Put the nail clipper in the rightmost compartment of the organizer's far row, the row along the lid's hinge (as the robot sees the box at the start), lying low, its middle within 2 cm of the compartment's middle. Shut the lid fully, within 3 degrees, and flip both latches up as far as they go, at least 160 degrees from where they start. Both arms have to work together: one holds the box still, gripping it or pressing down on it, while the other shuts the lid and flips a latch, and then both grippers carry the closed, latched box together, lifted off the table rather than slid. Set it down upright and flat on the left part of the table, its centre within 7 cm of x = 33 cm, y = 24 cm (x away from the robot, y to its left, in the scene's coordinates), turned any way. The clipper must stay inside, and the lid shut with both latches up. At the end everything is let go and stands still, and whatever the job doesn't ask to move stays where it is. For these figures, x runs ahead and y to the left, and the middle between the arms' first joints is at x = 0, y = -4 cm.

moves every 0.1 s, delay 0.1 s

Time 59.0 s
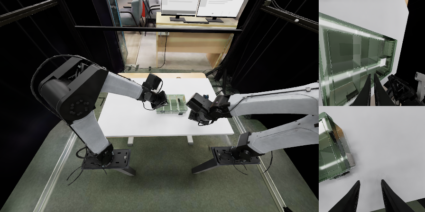C553 R554636334502588548595514471048 L518629352563573526573433512008

R453488519536473485505 L473555473486498516500
R455487519533477490505 L477550474486499514500
R457487520531480495500 L480546475487499513500
R465489527528490504500 L479546475486499513500
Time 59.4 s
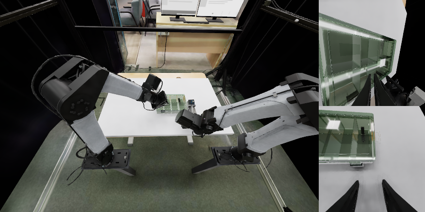C553 R544639334501572569600494504053 L518629352564572527573432511008

R471492531526497511500 L479546475486499513500
R478493524517501513500 L478546476486498513500
R485495514508501511500 L479547475486499513500
R486494507502500510500 L478546476486499513500
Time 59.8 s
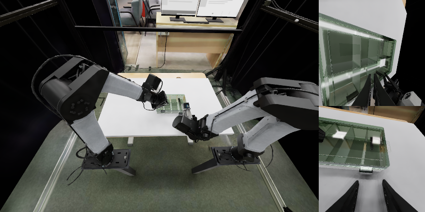C553 R540641338498558582599490509053 L518629352564572527573432511008

R485492506500500510500 L478546476486498513500
R485492506500500509500 L479546476486499513500
R485492506500500509500 L479546475486499513500
R485492506500500509500 L478546476486499513500
R485493506500500509500 L478546476486499513500
R485492506500500509500 L479546475486499513500
R486492506500500509500 L479546475486499513500
